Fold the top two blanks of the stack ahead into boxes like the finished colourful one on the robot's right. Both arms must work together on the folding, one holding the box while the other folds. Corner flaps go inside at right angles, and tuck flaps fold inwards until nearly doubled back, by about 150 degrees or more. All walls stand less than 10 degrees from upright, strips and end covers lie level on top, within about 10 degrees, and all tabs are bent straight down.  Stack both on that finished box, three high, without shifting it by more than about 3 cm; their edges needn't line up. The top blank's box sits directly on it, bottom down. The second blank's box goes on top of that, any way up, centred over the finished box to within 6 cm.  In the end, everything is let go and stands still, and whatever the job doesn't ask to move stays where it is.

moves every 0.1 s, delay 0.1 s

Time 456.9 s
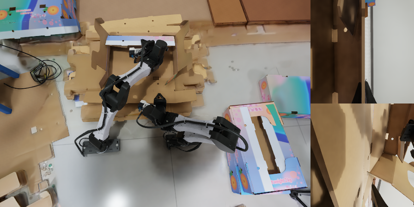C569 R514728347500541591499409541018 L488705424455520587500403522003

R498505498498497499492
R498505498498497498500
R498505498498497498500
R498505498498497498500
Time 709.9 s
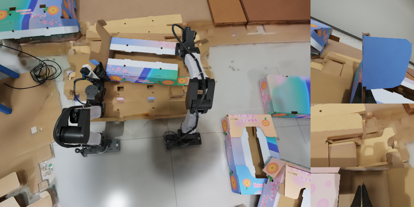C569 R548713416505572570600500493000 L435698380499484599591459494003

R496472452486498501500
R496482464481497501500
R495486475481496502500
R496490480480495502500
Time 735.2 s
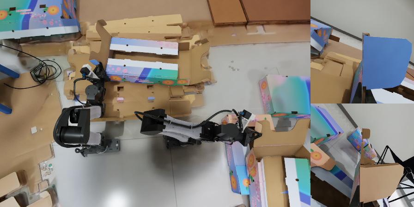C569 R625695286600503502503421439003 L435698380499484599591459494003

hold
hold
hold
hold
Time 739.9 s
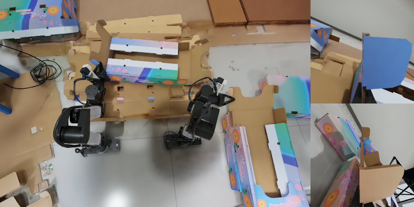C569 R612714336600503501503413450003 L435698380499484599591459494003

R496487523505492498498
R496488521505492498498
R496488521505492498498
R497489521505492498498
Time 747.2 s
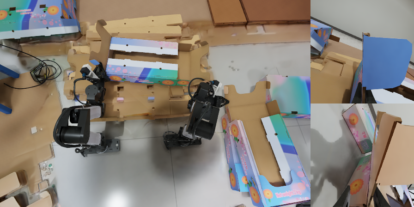C569 R609730339596526507526416453033 L435698380499484599591459494003

R502488517528506516500
R502489517526506517500
R501494517521504515500
R501498518517503513500
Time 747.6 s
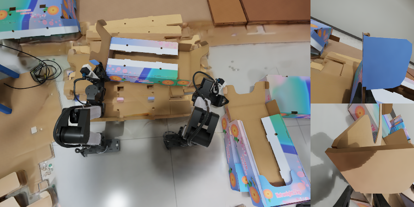C569 R608730341589544505538430440033 L435698380499484599591459494003

R501503517512502512500
R501506515508502512500
R492499512506501508500
R483490509506501504500
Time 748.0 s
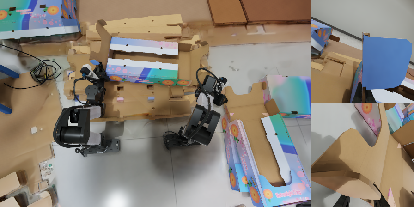C569 R607733343583556506546440434033 L435698380499484599591459494003

R478483507507501501500
R476476508509501498500
R485461506512505502494
R493450503513508508494
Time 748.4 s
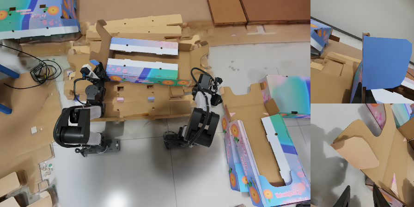C569 R599732342579562505551441437032 L435698380499484599591459494003

R498442505516510512491
R498444506517509515494
R500454499517509518491
R501461492516509521493
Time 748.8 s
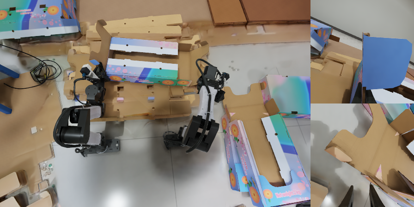C569 R597717340570572502552452429021 L435698380499484599591459494003

R503471485516508523491
R504477483516507523494
R504481481514505524495
R503482481514502524500
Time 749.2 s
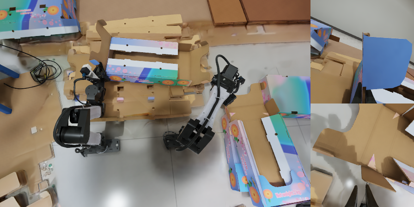C569 R600709330550587501548474416009 L435698380499484599591459494003

R506487482514501523492
R507495481512499522494
R508510485509496515500
R509520489508494507500
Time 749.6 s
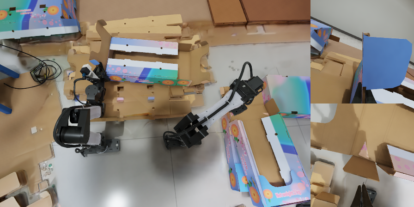C569 R603707319528596506542494409000 L435698380499484599591459494003

R504516497506493503500
R499509500503493502500
R499500504503494500500
R500499503502496499500
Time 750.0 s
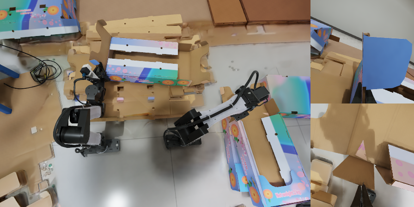C569 R604711317522597511545500411000 L435698380499484599591459494003

R501499502
R501499501
hold
hold
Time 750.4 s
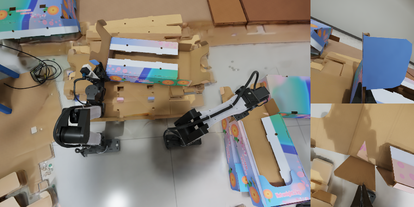C569 R604712317522597512547501412000 L435698380499484599591459494003

hold
hold
hold
hold
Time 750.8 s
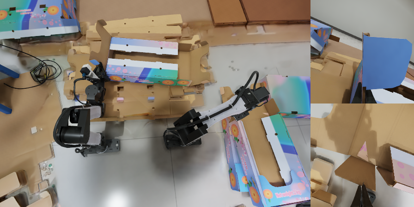C569 R604711317522597513548501412000 L435698380499484599591459494003

R505506504
R509513508
R507519509
R503523509499500503500
R491520505498500503500
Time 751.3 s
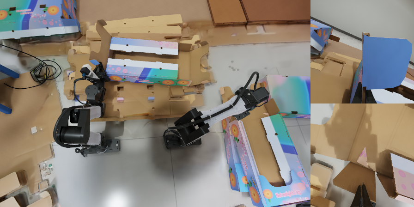C569 R607714319525596515548501412000 L435698380499484599591459494003

R482515502498500503500
R477513498
R478510497
R480512497
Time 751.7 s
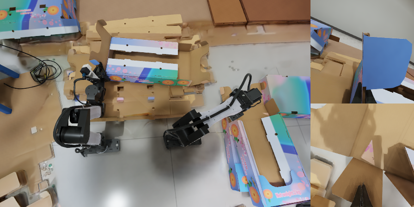C569 R601720319521597514549502413000 L435698380499484599591459494003

R482515497
R484519497
R485521497
R494498500
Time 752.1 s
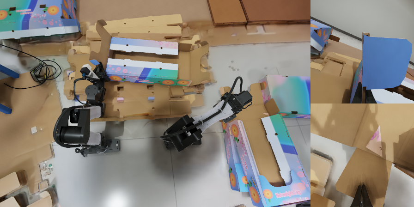C569 R595725319522596515550502413000 L435698380499484599591459494003

R502474502
R515458505496503496514
R526453509495504492506
R534464506489506489506
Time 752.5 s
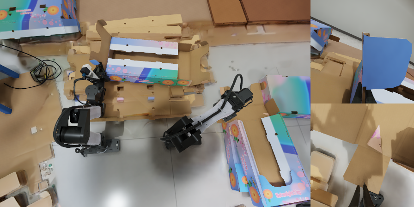C569 R595719319522597514549501413006 L435698380499484599591459494003

R541474502484508486500
R531485498486508490500
R533487495484509488506
R538484496482510485506
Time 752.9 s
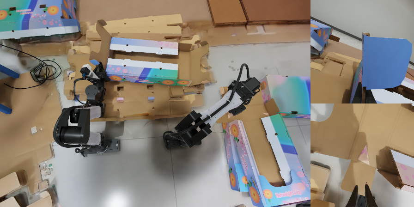C569 R605712321532595501545486412010 L435698380499484599591459494003

R545482498480510482509
R549481497478511480507
R550479497478511479510
R551478497478511478507
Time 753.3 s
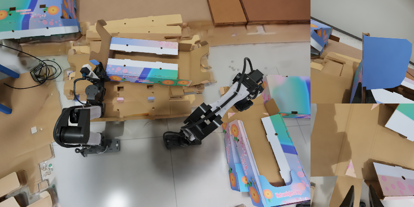C569 R617710321543588481535464414022 L435698380499484599591459494003

R550478497478511477509
R549479497478511477506
R545485496478511477508
R541491495477511477506
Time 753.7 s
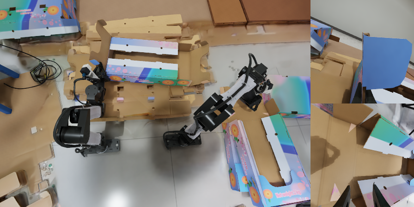C569 R632707321555573460520442421034 L435698380499484599591459494003

R534498493478510479507
R528500494480508480505
R522501494482507482500
R512501494486505488500
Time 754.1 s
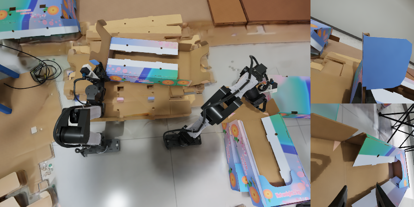C569 R643709320563554444501427432042 L435698380499484599591459494003

R509504494487505491500
R508504495489505492500
R508506496489504492500
R508507497490504493500
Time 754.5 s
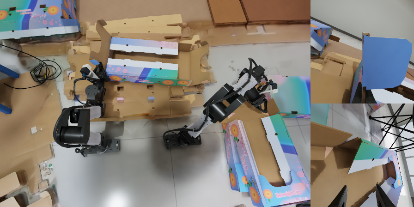C569 R645710319565543437493421439042 L435698380499484599591459494003

R506506497490503493500
R506507498490503493500
R506507497490503494500
R505506497491503495500
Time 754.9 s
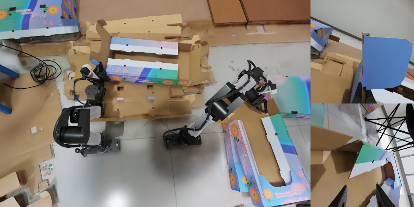C569 R647712319566536434488419443042 L435698380499484599591459494003

R503503497493503496500
R502501498494502496500
R502501498495502497500
R502501498495502497500
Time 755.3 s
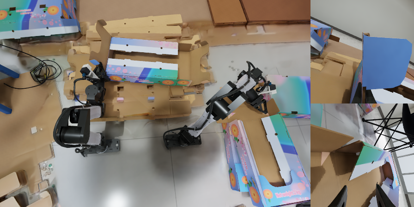C569 R648713318566533432486417446042 L435698380499484599591459494003

R502502498496502498500
R501501499497501498500
hold
R500498499
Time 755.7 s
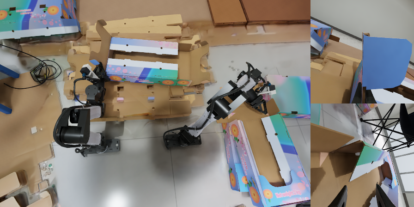C569 R648714318566530431484416449042 L435698380499484599591459494003

hold
hold
hold
hold
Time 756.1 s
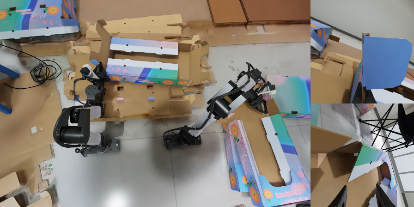C569 R648713318566529430483415449042 L435698380499484599591459494003

R503506499500500499500
R506511496
R507514493499500499500
R507516491497500501500
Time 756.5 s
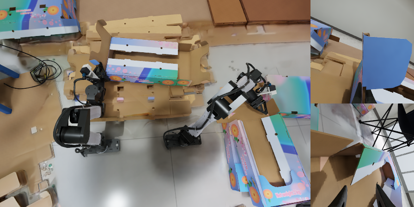C569 R650715318567528431479418446042 L435698380499484599591459494003

R508513489496499503500
R509511488495499504500
R509509487495499505500
R510507487495498506500
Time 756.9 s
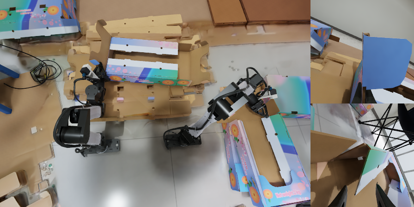C569 R654720314567526430475419446042 L435698380499484599591459494003

R510506487496498506500
R510507487496498507500
R511507488497497506500
R512507489498497506500
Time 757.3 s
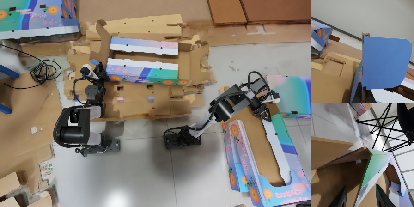C569 R658721309566524429474419448042 L435698380499484599591459494003

R507507493497497507500
R504506498498497506500
R501503501498496504500
R500500500498497503500
